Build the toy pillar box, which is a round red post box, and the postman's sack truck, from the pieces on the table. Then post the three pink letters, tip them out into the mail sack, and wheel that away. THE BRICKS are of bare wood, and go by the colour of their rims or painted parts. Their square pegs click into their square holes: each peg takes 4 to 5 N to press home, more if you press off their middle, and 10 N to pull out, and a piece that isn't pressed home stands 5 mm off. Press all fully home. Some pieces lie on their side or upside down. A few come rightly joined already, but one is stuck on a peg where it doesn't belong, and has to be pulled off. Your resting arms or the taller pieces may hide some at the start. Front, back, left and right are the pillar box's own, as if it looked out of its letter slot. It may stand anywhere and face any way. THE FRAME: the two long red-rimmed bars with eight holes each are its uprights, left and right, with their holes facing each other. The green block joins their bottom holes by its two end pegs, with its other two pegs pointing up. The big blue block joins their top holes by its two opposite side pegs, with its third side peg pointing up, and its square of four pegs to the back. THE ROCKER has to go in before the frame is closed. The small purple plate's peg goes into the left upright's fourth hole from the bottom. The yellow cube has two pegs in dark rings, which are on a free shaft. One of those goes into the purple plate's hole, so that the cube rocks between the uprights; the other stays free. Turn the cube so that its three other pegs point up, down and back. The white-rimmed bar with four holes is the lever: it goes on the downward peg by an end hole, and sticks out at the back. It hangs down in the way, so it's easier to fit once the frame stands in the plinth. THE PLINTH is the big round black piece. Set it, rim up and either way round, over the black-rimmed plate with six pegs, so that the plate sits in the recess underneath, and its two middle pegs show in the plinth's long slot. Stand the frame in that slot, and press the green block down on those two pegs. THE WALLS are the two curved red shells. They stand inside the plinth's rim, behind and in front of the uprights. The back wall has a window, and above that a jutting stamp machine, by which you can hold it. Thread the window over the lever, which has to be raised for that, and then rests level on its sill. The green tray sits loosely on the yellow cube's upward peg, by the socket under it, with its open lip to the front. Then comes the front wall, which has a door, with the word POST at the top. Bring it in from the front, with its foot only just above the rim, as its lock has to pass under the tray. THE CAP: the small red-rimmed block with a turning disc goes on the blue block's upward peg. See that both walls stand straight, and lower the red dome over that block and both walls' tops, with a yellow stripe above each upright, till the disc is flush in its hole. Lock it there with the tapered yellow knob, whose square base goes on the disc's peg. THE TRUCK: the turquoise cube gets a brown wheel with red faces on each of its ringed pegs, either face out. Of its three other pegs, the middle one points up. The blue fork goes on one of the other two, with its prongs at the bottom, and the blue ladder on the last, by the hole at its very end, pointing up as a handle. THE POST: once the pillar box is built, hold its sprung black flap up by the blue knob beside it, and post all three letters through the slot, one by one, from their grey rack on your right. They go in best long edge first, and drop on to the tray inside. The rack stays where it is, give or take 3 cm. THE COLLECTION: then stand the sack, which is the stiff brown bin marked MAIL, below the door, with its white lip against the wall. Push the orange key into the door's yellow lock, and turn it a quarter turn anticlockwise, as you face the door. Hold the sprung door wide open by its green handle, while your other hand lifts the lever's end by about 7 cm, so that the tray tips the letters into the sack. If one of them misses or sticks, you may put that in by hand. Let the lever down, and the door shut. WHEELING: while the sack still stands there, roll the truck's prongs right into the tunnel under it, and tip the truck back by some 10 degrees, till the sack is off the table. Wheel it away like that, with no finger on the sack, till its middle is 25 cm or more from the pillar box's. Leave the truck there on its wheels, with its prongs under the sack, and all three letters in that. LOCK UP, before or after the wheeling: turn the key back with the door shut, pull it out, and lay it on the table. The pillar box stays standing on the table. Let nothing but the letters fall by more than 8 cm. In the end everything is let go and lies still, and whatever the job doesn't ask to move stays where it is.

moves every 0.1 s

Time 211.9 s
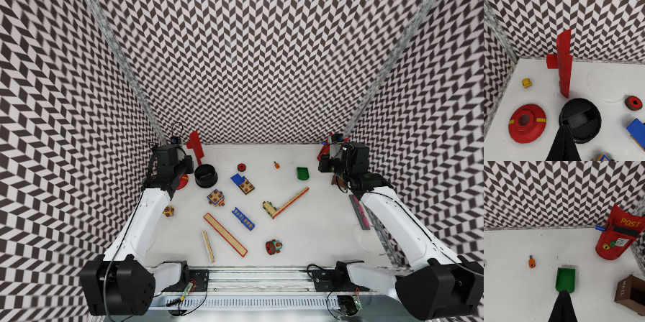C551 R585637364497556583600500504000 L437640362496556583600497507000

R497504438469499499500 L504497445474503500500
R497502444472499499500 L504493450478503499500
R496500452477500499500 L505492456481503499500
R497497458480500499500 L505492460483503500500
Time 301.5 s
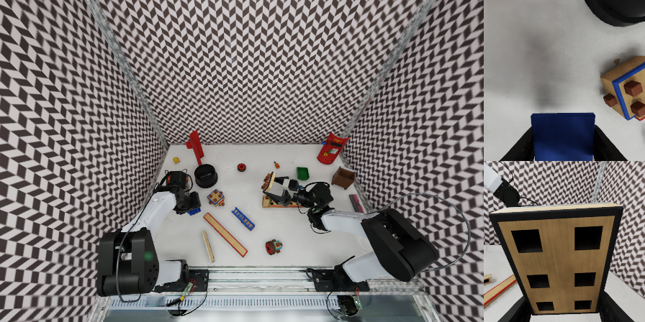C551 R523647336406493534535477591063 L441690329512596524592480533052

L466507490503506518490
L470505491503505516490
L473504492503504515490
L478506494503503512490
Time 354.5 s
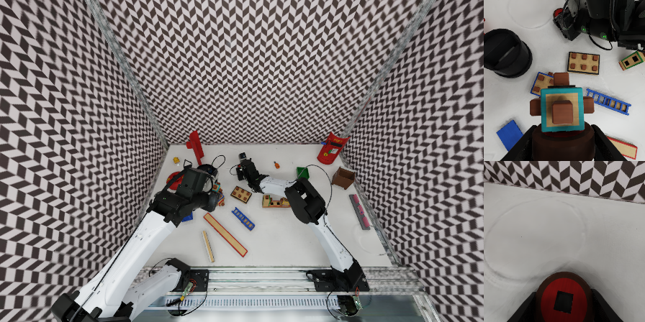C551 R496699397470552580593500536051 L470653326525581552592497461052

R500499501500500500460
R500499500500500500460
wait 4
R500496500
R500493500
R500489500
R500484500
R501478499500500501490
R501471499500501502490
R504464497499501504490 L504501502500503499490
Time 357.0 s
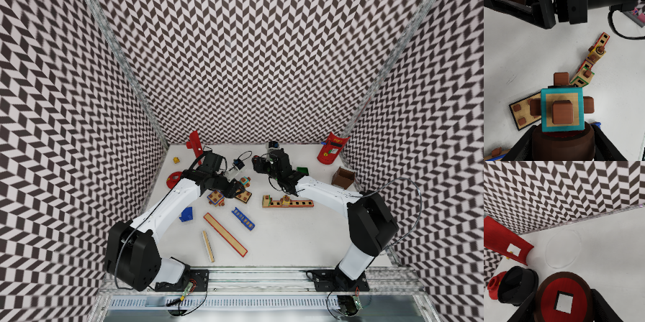C551 R517655375454543578584549522051 L499659339569569521551474418052

R523458459492502525490 L534488511508526479490
R520468462493502522490 L528488508508522481490
R518472465493501520490 L524489507507520482490
R516476469495501517490 L519490506506517484490
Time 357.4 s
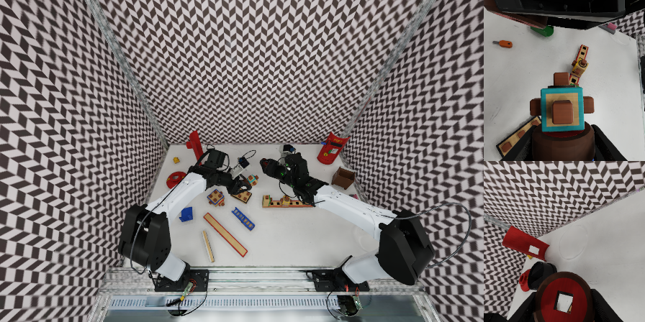C551 R525648364448540576574566516051 L506659342582557511531473409052

R514477472496501516490 L516491506505515485490
R512479475496501514490 L513492504505513487490
R510481478497501512490 L512492503504512488490
R509482481498500511490 L510493503503511489490
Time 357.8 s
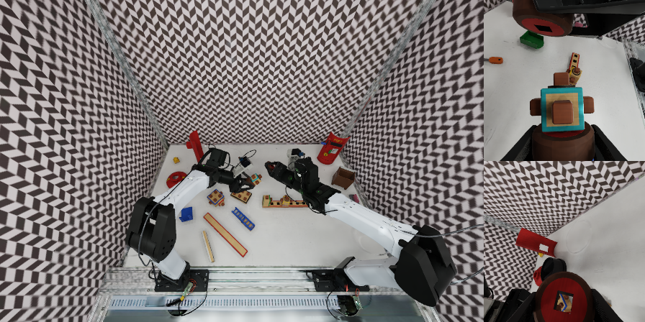C551 R528645358445537575567574512051 L509659343587550505520474406052

R509485482498500510490 L508494503503510489490
R505488485498500508490 L507495502502509490490
R500489487499500507490 L506495502502508491490
R496490490500500505490 L505495502501507492490
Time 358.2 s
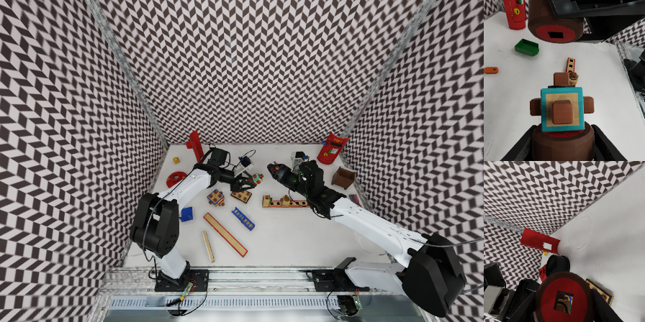C551 R530645354443536574562578509051 L511658344590544500512476404052

R495492492501500504490 L504495502501506493490
R493491493502500503490 L504496502501506493490
R493490494503500503490 L504497502500505494490
R495490496503501503490 L503497502500505494490
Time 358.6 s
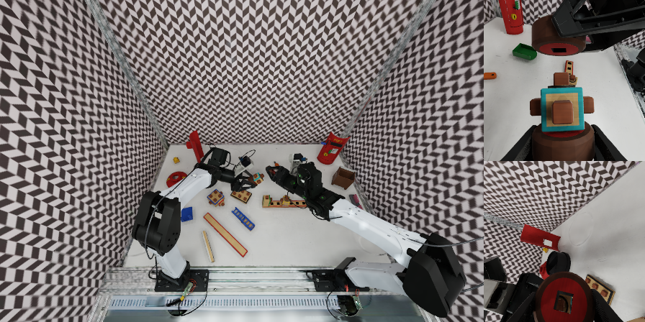C551 R528646352442537573561579509051 L512658344591541499509477403052

R496491497503501503490 L503497502500505494490
R498490498502502503490 L502496501500505495490
R498490499502502503490 L502497501500504495490
R499490499502502502490 L501497501499503496490
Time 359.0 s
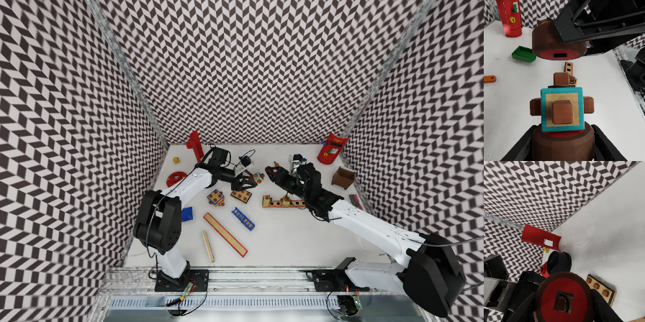C551 R528646352442536573561579509051 L512658345592540498507478403052

R499490499502501502490 L501498500498503496490
R499490499502501502490 L501498500498503496490
R499490499502501502490 L501498500498503496490
R499490499502501502490 L501498500498503496490
R499490499502501502490 L501499500498503496490
R499490499502501502490 L500499500498503497490
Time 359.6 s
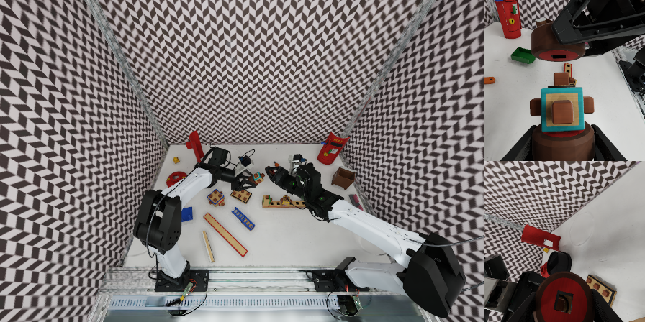C551 R528646352442536573561579509051 L512658345592539497506478403052

R499490499502501502490 L500499500499502497490
R499491499502501502490 L501498500499502498490
R500491499 L501498500499502498490
R500491500 L501498499499502498490
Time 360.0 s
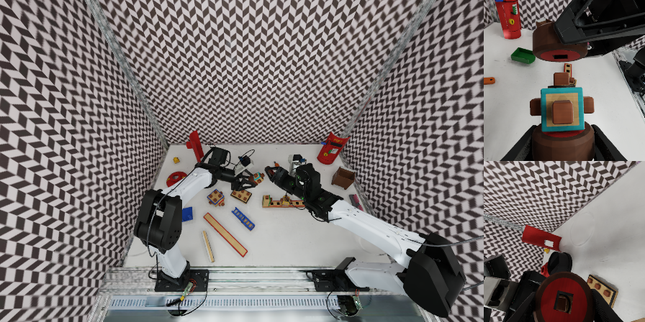C551 R527646352443536574560579509051 L512658345592539497506478403052

R501492500 L500498499499502498490
R501492500 L500499499499502498490
R501492499 L500499499498502498490
R501492499 L500499499498502498490
R501492499 L500499499498502498490
R501492499 L500499499498502498490
R501492499 L500499500498502498490
R501493499
R500494500
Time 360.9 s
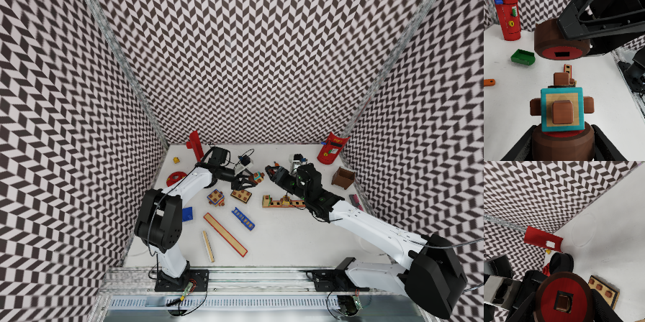C551 R528645352442534574560580509051 L512657345593538496505478403052

R500497500
hold
hold
hold
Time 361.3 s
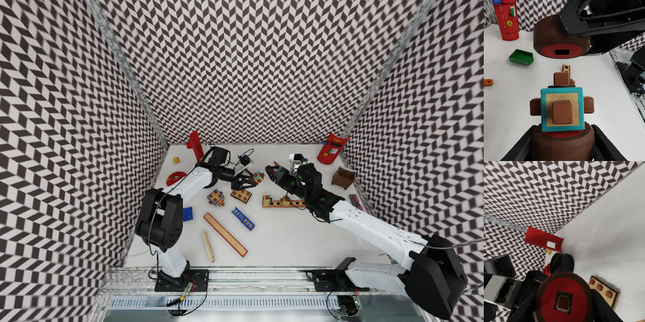C551 R528644352442534574559580509051 L512658345593537495504477403052

hold
hold
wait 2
R499500500
R497501500
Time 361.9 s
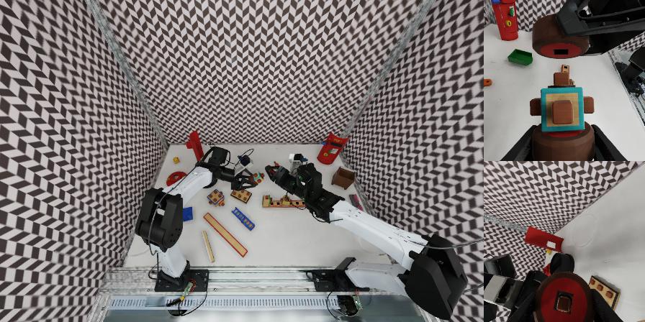C551 R528644352442534574559580510051 L512657345593537494503476403052

R495503500499500500490
R494505500
R494506500497500500490
R494507502
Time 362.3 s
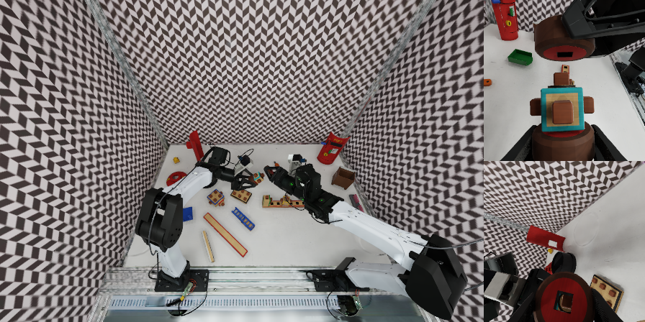C551 R526644351442533574559580510051 L512657345593537494503476403052

R494507502497500499490
R494508503
R495507503
R496507504
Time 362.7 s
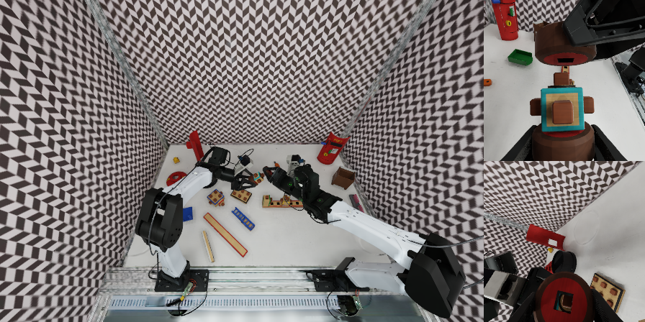C551 R525644351442534574558581509051 L512657345593537494503476403052

R497506504
R497505504
R497504503
R497504503
R497505503
R498505503
R498505503
R498505504
R498505503
R498505503
R498505503
R498505504
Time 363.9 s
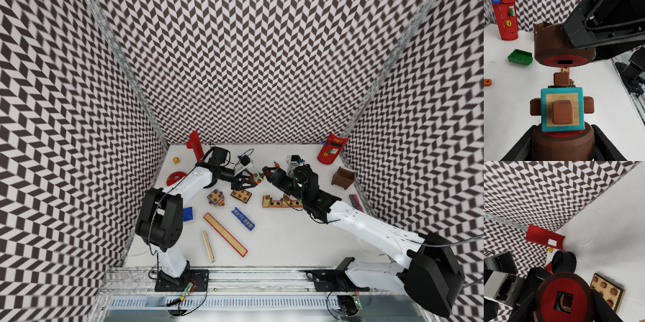C551 R524645351442534574559581509051 L512657345593537494503476403052

R498505503
R498505503
R499504502
R499504502
R499504502
R499504502
R499504502
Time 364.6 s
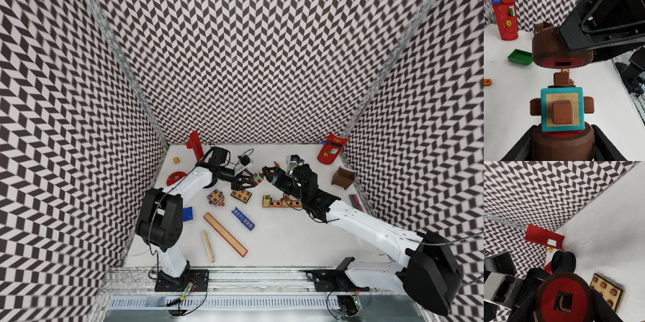C551 R524645351442535574559580509051 L512657345593537494503476403052

R499503502
R500502501
hold
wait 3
R500501500
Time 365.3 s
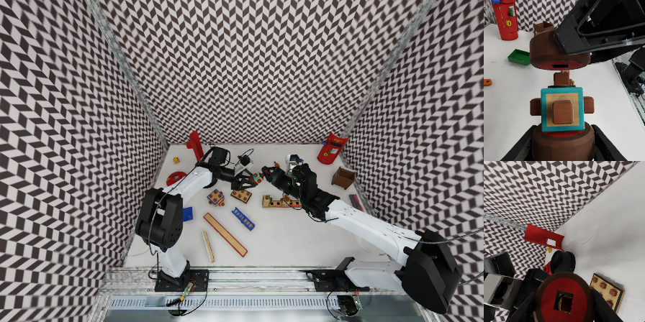C551 R524646351442535573559580508051 L512657345593537494503476403052

R499501500
R499501500
R499503499498501500490
R498503499
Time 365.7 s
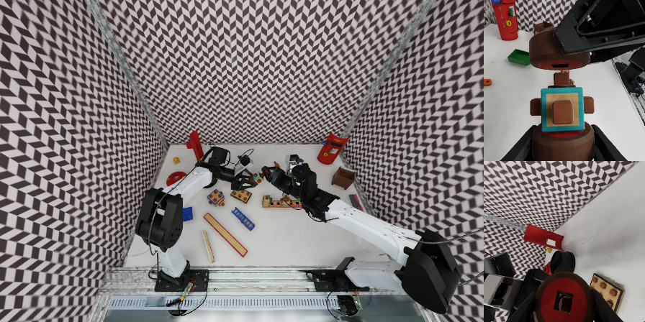C551 R524646352442535574559580508051 L512657345593537494503476403052

R498504499
R499503499
R499503499
R499502499
R499502499
R500502499
R500502499
R500502499
R500502499
R500502499
R500502499
R500502499
R500502499
R500502499
R500502499
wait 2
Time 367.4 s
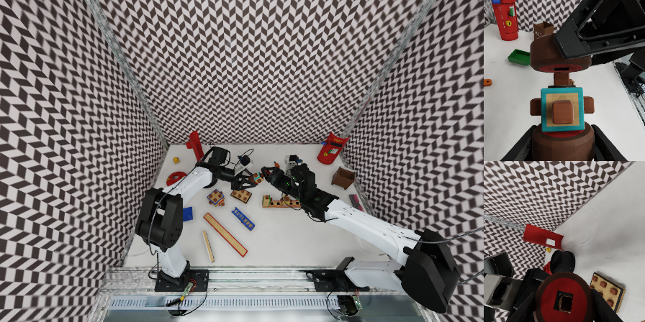C551 R523646351443536573559580507051 L512657345593537494503476403052

hold
hold
hold
hold
hold
hold
R500501500
hold
hold
R500502500
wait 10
R498500500
R498500500500499500490
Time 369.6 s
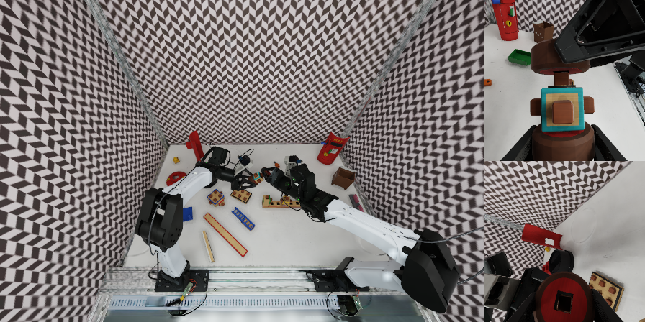C551 R523647351443537573559580506051 L512657345593537494503476403052

R497501500
R497501499
R497501499
R498501499500499500490
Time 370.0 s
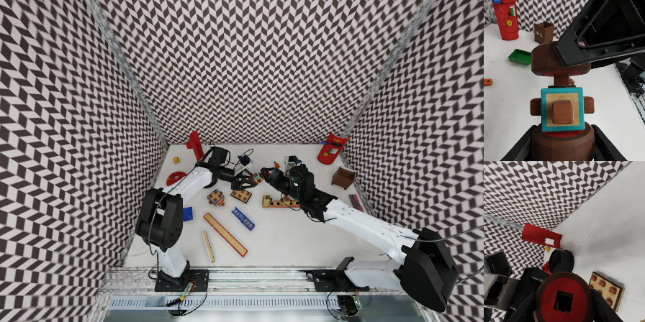C551 R523647351443537573559580506051 L512658345593537495504476403052

R498501499
R498501499
R498501499
R498501499
R498501499
R498501499
R498501499
R498501499
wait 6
R499500499 L501499498
R498499499 L502499498
R498499499 L502499498
R497498499500498500490 L501499498
R497498499 L501499498
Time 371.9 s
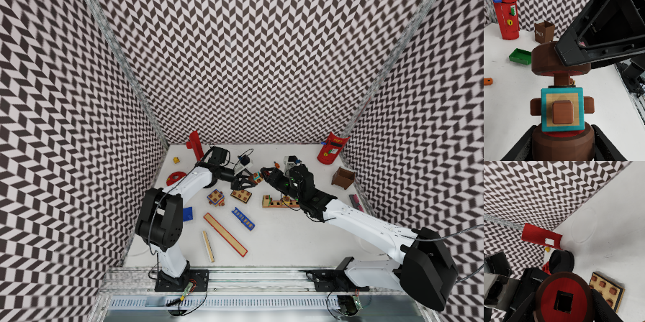C551 R523647351443537573559580506051 L512658345593537495504476403052

R498498499 L501499498
R497498498 L501499498
R497498498 L501499498
R497498498 L501499498
R498498498 L501499498
R498497498 L501499498
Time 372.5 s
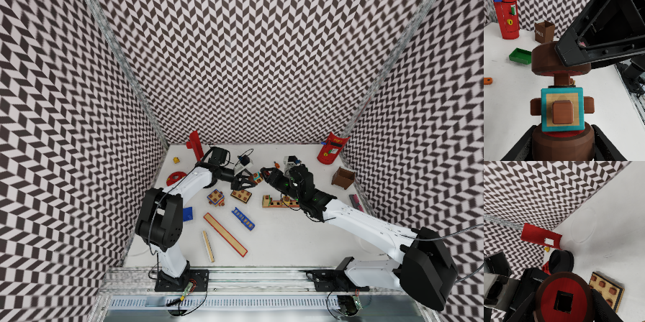C551 R523648351443537573560580506051 L512658345593537495504476403052

R498497498 L501499498
R498497498 L501498498
R498497498 L501498498
R498496499 L501498498
R498497499 L501498498
R498496498 L501498498
R498496498 L501498498
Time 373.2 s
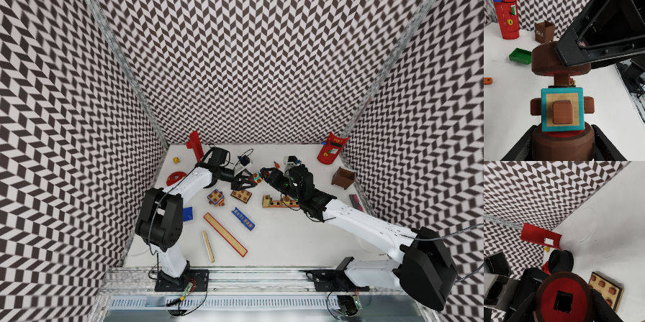C551 R523648351443537573560580506051 L512658345593537495504476403052

R498496498 L500498499
R497496499 L500497499
R497496499 L500497499
R497496499 L500497499
R497496499 L500497499
R498496499 L500497499
R498496499 L500497499
R498496499 L500497499
R498496499 L501498499
R498496499 L501498499
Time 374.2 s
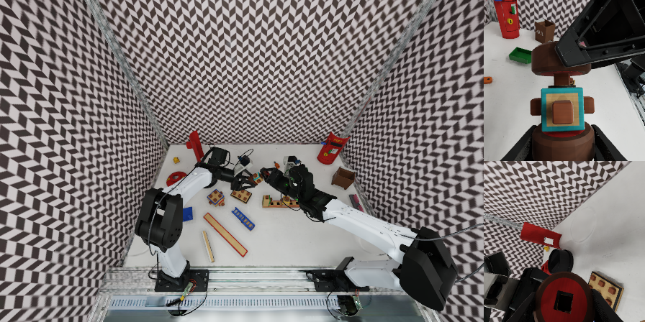C551 R523648351443537573560580506051 L512658345593537495505475403052

R498496499 L501498499
R498496499 L501498499
R498496499 L501498499
R499497499
R499497499
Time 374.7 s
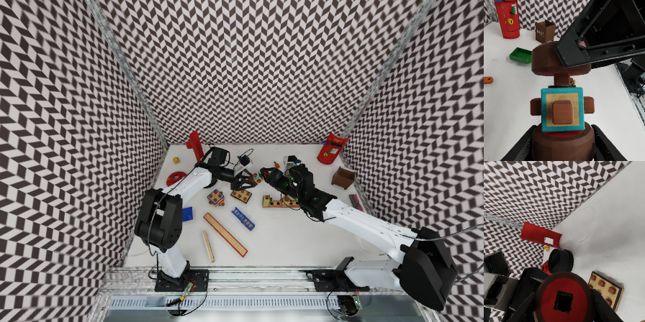C551 R522648351442538573560580507051 L512658345593537495505475403052

R499495500501500502490 L501501499
R500492501502501502490 L501503498499501500490
R500492502502501502490 L500503498
R501489503503501503490 L500504498
R501486504504502503490 L500506498498501501490
R501486504504502503490 L500506498
R501486504504502503490 L500506498
R501486504504502503490 L500505498
R501486504504502503490 L500505498
R501486504504502503490 L500505498
R501487504504502503490 L500505498
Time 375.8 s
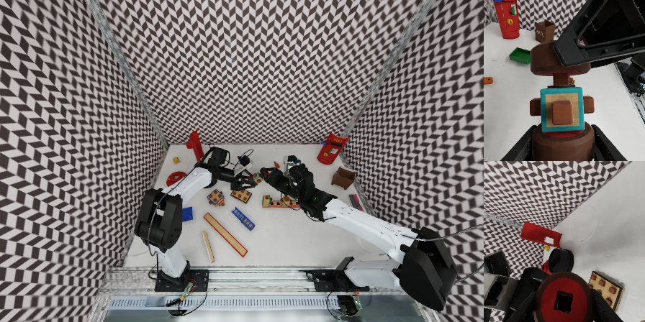C551 R522647351442537572560580507051 L512658345593537495505476403052

R502487504504502503490 L500505498
R502488504504502503490 L500505498
R502488503504502503490 L500505498
R502488503504502503490 L500505498
R502488503504502503490 L500505498
R502489503504502503490 L500505499
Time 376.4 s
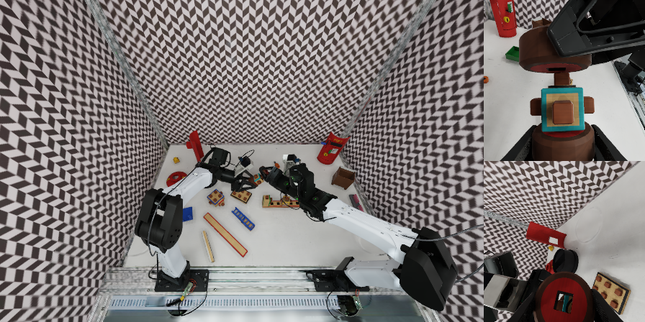C551 R521645351440535572558581509051 L512658343592538494504475403052

R505496503501503500490 L498504503
R507503503499503499490 L497503505
R507506503498503498490 L497503505
R508508502498504498490 L497503505
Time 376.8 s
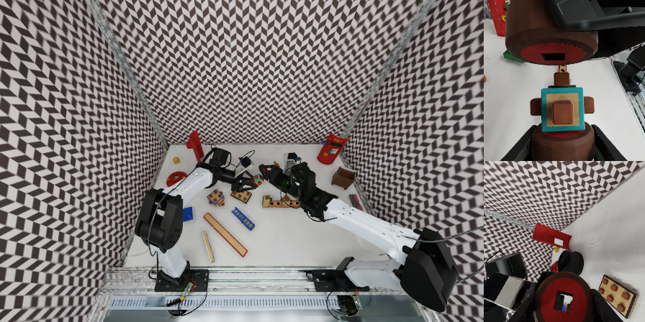C551 R520642352439531573556582512051 L513659343592538493503474403052

R508509503498504497490 L497503505
R508509503498504497490 L497503505
R508509502498504497490 L497503505
R508509502498504498490 L497503505
R508509502498504498490 L497503505
R508509502498504497490 L498502505
R508510502498504497490 L499502504
R508510502498504497490 L499502503
R508510502498504497490 L499501503
R508510502498504497490 L499501503
R505506501499502498490 L499501503
R501501500500501500490 L499501503
R502503500 L499501503
R503504500499501499490 L499501503
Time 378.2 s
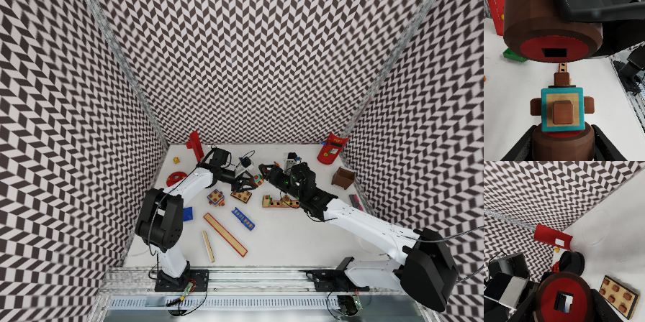C551 R520641352439530573555582513051 L513659343592538493503474404052

R506507499498502499490 L499501503
R508511499497503498490 L499500503
R509513499496503498490 L499500502
R511518499495504497490 L499499502
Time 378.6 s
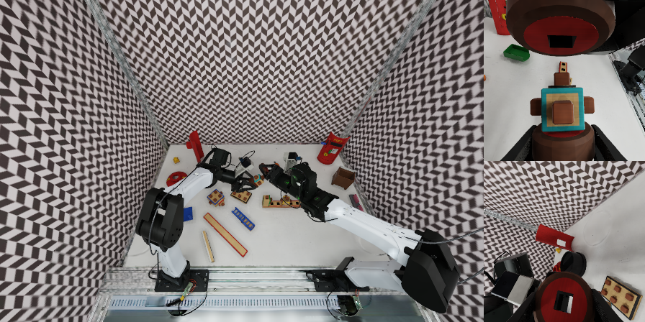C551 R520640351439529573554583513051 L512659343592538493503473404052

R512521498494504496490 L499499502
R513524497493504496490
R513525498493504495490
R513525498493504495490
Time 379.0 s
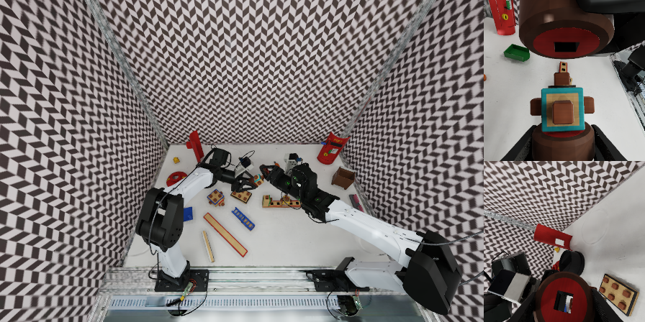C551 R521641351439530573555583511051 L512659343592538493504474404052

R513524499494504495490
R513523499494504496490
R512521499495504496490
R511520499495504496490
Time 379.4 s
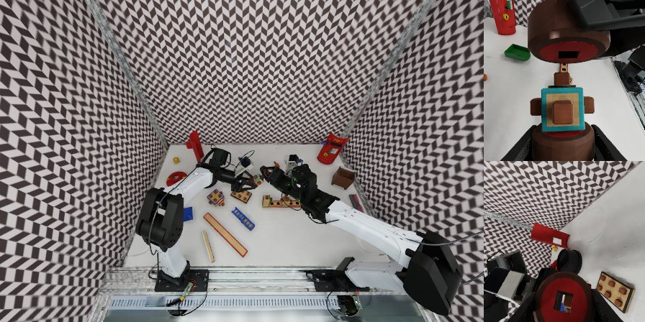C551 R522643350440532573555583509051 L512660343592538493504474404052

R511519500495504496490
R511519501495504496490
R511518500495504496490
R511518500496504496490
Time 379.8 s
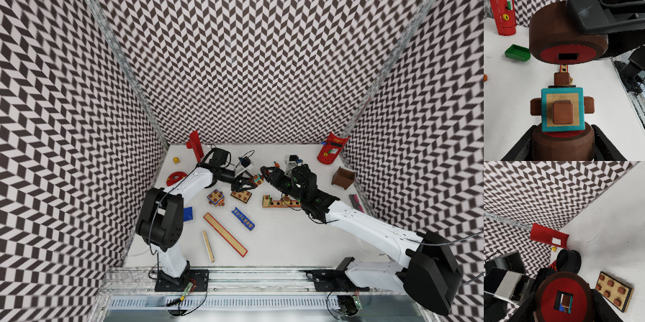C551 R522644350440533573556583509051 L512659344592538493504474404052

R511518500496504496490
R510517500496503496490
R510517501496503496490
R510517500496503496490
R509517500496503496490
R509517500496503496490
R510517500496503496490
R510517500496503496490
R509517500496503496490
R509517500496503496490
R510517501496503496490
R510517500496503496490
R510517500496503496490
R509517500496503496490
R510517500496503496490
R510517501496503496490
R510517501496503496490
R509517500496503496490
R509517500496503497490
R509517500496503496490
R509517500496503496490
R506509501498502498490
R503502502500501500490
R504504502499501499490
R505507503
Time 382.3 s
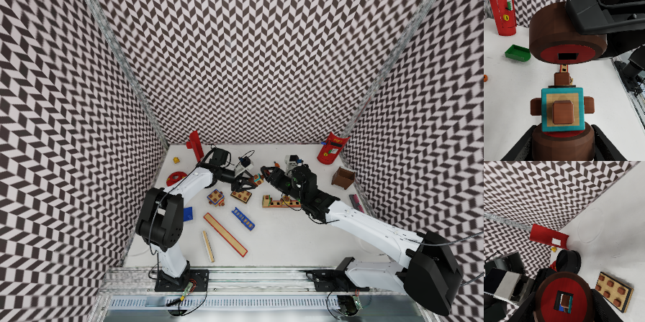C551 R522644350440533574555583508051 L512659344592538493504474404052

R507510503498502498490
R508512503497503498490
R508514503497503498490
R508516503497503497490
R508517503496503497490
R508518503496503497490
R509519503496503497490
R509519503496503497490
R509519503496503497490
R508519502496503497490
R508519502496502497490
R506517502496502497490
R505514502497502497490
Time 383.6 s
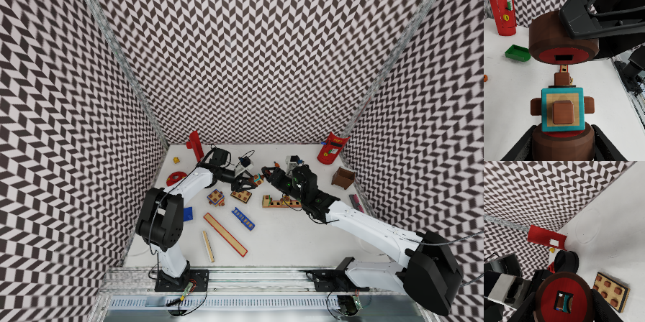C551 R523645351441533574556583507051 L512659344592538493504474404052

R504514501497502497490
R504514501497502497490
R505514501497502497490
R505514502497502497490
R505514502497502497490
R505514502497502497490
R505514501497502497490
R505514501497502497490
R504514501497501497490
R504513501497501497490
R504513501497501498490
R503513501497501498490
R503513501497501497490
R503512500497501498490
R503512500497501498490
R503512500497501498490
R503512500497501498490
R503512500497501498490
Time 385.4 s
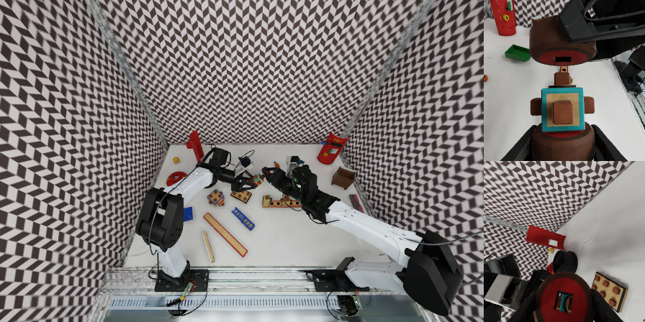C551 R524646351442534574556582506051 L512659344592538493504474404052

R502511501498501498490
R502508501
R501505501
R502503501
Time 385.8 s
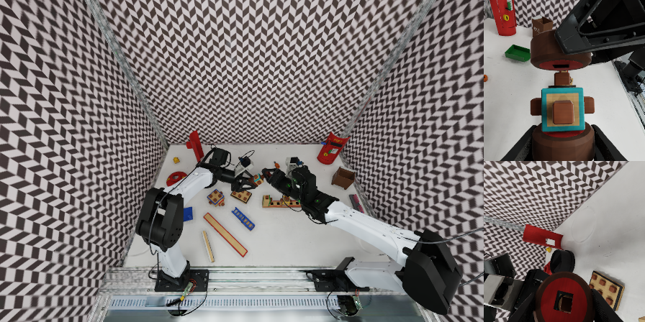C551 R524648351442536574557582505051 L512659344592538493504474404052

R502502501
R501502501
R501502501
R501502501
R500502500
R499502500499500500490
R499503500
R499504500498500501490
R499504500
R498504500
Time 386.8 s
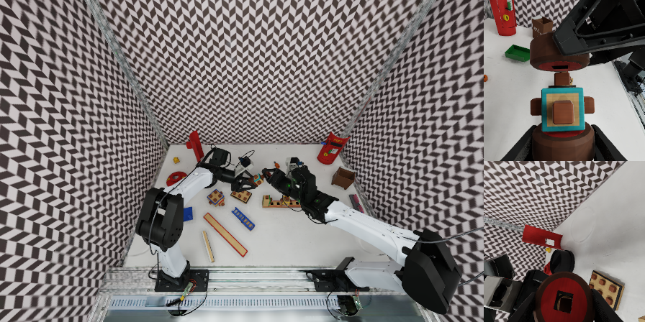C551 R524648351443536573557582504051 L512659344592538493504474404052

R498503499
R498503499
R499502500
hold
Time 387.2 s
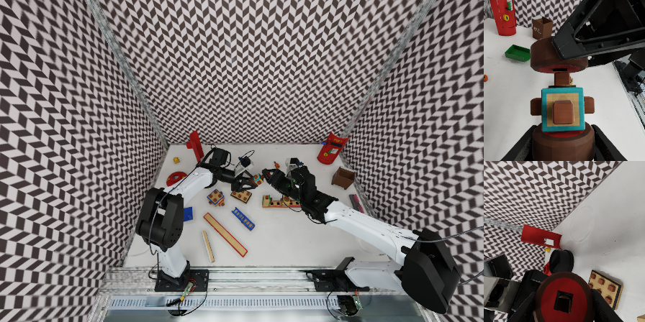C551 R524649351443537573557582503051 L512659344592538493504474404052

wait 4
R498499499
R499498499
R499498500
hold
R499498500
hold
hold
hold
R499499499
R498499499501499499490
R498499499
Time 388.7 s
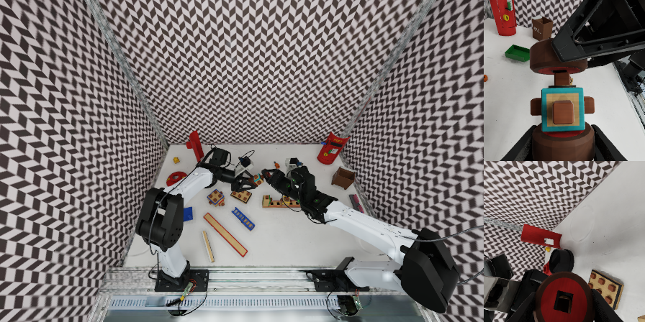C551 R524649351442537573557582503051 L512659344592538493504474404052

R499498499502499498490
R498498499503499497490
R498498499503499497490
R498498499503499497490
R498498499502499498490
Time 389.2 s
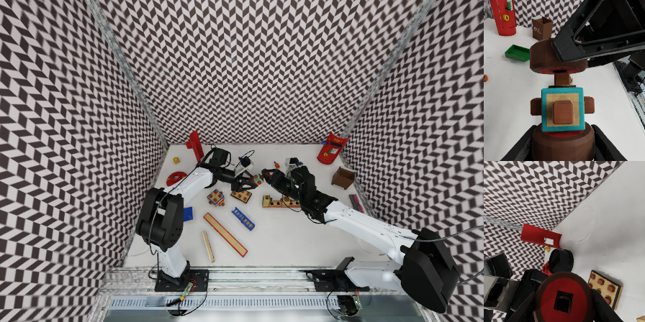C551 R524649351442537573557582504051 L512659344592538493504474404052

R498498499
R498498499
R498498499
R498498499
R499498499
R499498499
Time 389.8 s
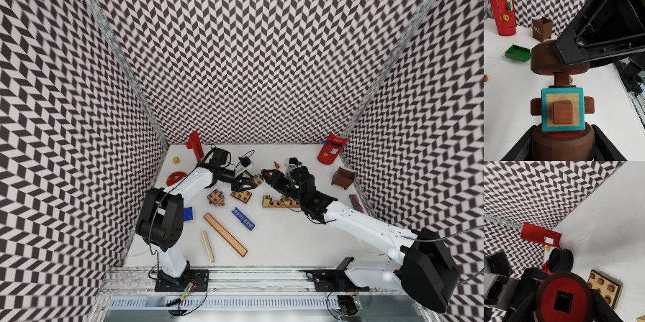C551 R524649350442537573558581505051 L512659344592538493504474404052

hold
hold
hold
hold
hold
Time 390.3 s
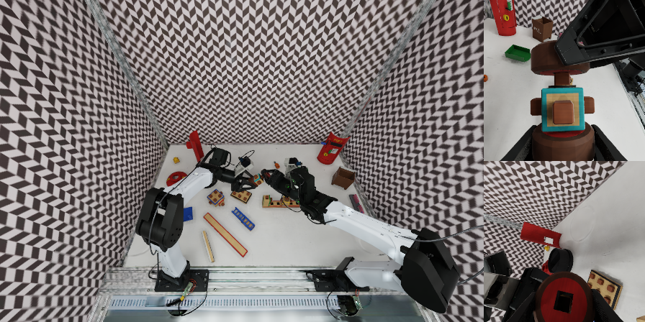C551 R523649350442537573558581506051 L512659344592538493504474404052

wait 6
R500498500
R500497501
R500497501
R500497501
R500497501
R500497501
R500497500
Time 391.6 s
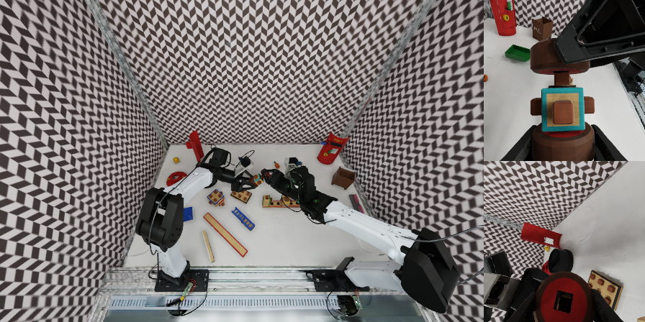C551 R523649350442537573559581506051 L512659344592538493504474404052

R500499500
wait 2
R499500500
R498501499
R498502499
R498502499499499500490
R498502500
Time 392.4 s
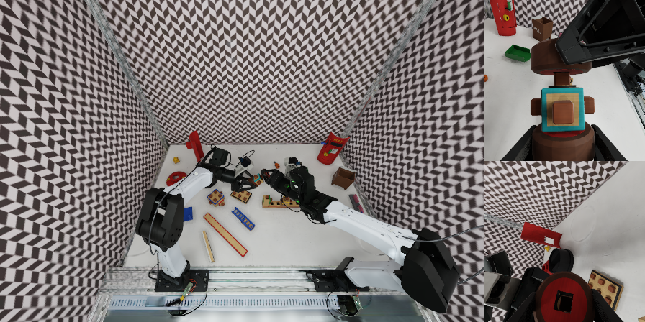C551 R523648350442537573559581506051 L512659344592538493504474404052

R498502500
R498502500
R498503499
R498503499
R498503500
R498503500
R498503500
R498503499
R498503499
R498503500
R498503500
R498503500
R498504499
R499504499
R499503499
R499503500
R499503500
R499503500
R499503500
R499503500
R499503500
R499503500
R500503499
R500502499
R500502499
R500502499
R499503499
R499503499
R499504499
R498504499
R498504498
